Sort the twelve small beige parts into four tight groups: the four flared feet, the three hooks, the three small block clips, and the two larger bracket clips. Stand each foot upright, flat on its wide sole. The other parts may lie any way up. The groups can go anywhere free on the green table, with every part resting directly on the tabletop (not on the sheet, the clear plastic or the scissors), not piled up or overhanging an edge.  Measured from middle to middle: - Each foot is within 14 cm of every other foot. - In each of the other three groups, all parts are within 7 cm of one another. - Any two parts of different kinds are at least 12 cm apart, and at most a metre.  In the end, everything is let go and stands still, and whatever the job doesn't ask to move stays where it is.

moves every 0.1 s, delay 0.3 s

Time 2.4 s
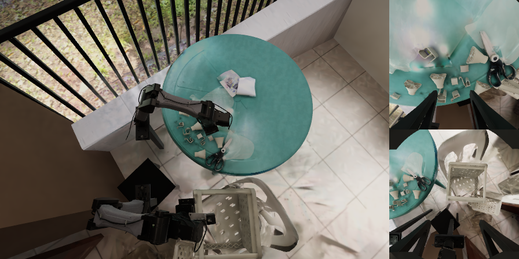C574 R502721223544590506511502401092 L519770327509600504538500407060

L503514485497496506500
L503510488497497504500
L501509490498497503500
L500510491498497504500
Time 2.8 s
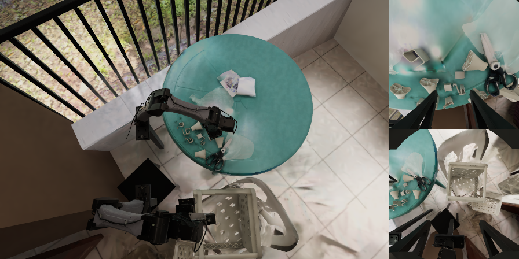C574 R502721223544590506511502401092 L523777324504600503543501410060

L500511491498498504500
L499511492498499504500
L500509491498499503500
L500508491498499503500
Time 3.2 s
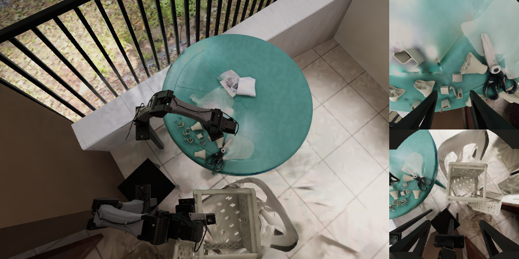C574 R502721223544590506511502401092 L524780322503600502545501411060

L499509492498499503500
L498507492498499503500
L497504493499499503500
L496503494499499504500
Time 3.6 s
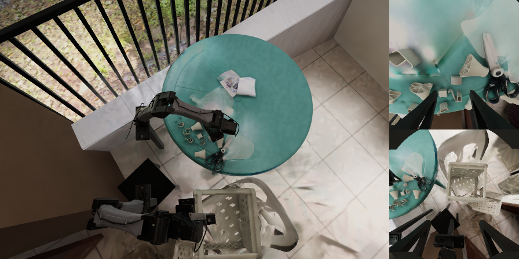C574 R502721223544590506511502401092 L525783322502600502546501411060

L496503494499500504500
L496503494499500504500
L496502494499500503500
L495500495499500503500
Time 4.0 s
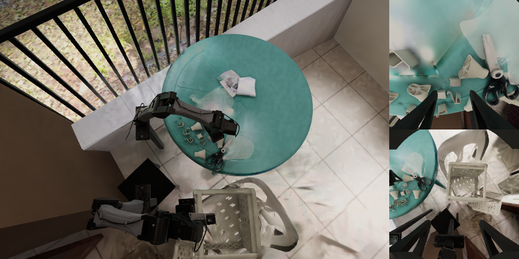C574 R502721223544590506511502401092 L525784322502600502547500411060

L494500497499500503500
L495500499500500503500
L495500501
L496500501
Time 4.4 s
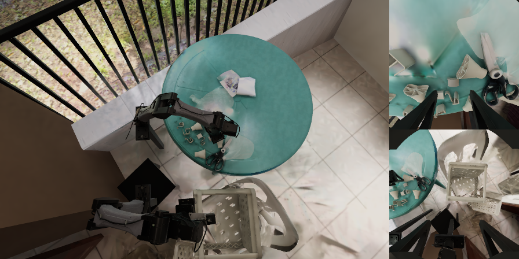C574 R502721223544590506511502401092 L526784320502600501546500411060

L497500501
hold
hold
hold
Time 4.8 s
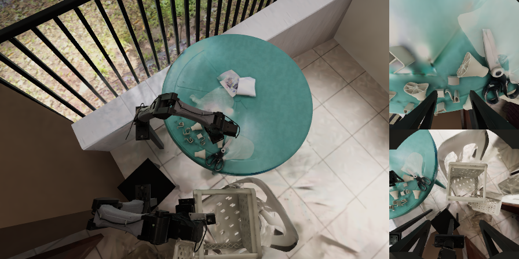C574 R502721223544590506511502401092 L524785320499600501546501411060

L498508499500498500500
L496516498500497500500
L496516498
L498519498
L502518498499498497500
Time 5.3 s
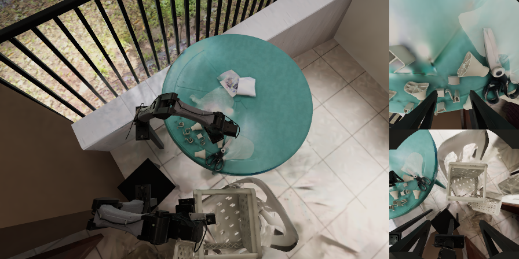C574 R502721223544590506511502401092 L524785320499600501547501412060

L503518498499498497500
L503517498
L505514498499499497500
L504515498
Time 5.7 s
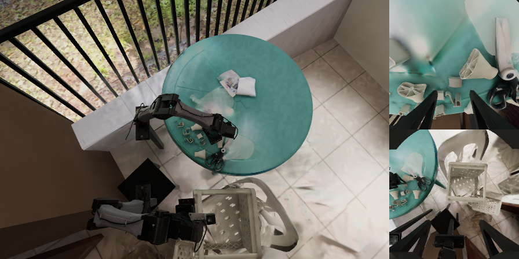C574 R502721223544590506511502401092 L522789320497600501549503413060

L503514499
L502515499
L502515499
L502514499
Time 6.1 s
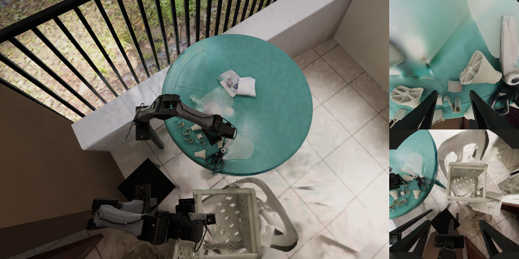C574 R502721223544590506511502401092 L522792320498600501550502413060

L502511499
L502508499
L502507499
L502507499
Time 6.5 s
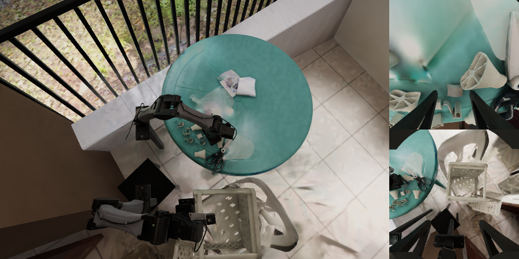C574 R502721223544590506511502401092 L522794320498600501550502413060

L501507499
L501506499
L501504499
L502502500
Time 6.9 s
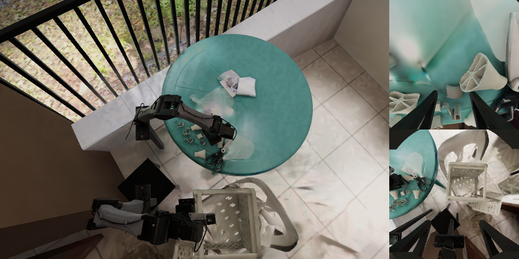C574 R502721223544590506511502401092 L522795319499600501550501413060

hold
hold
hold
hold
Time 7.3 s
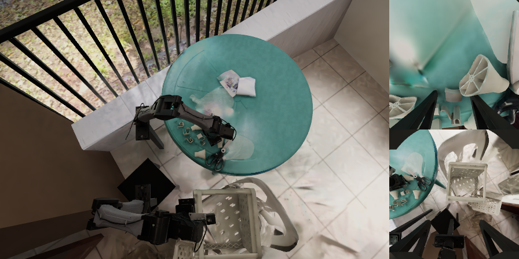C574 R502721223544590506511502401092 L523796319499600500550501413060

L499500501501500501460
L499500501501500501460
L499499501500500500460
L499499501501500501473
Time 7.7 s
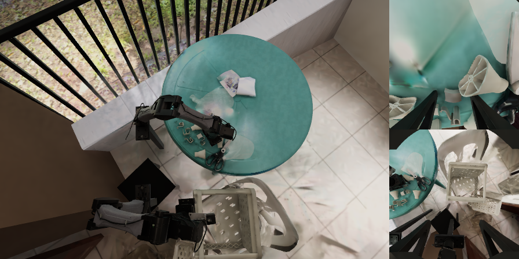C574 R502721223544590506511502401092 L523796319500600500550500413051

L499499501501500501473
L499499501501500501473
L499485501
L499472501
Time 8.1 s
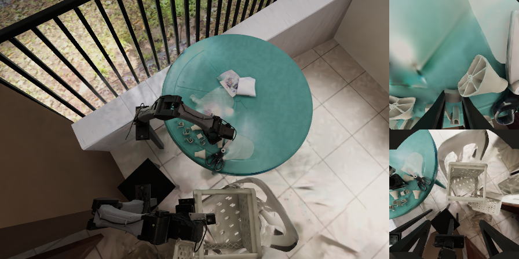C574 R502721223544590506511502401092 L523796319500600500550500413028

L493456510
L487445520
L478451531
L476457539499501496490
L472471545500501497490
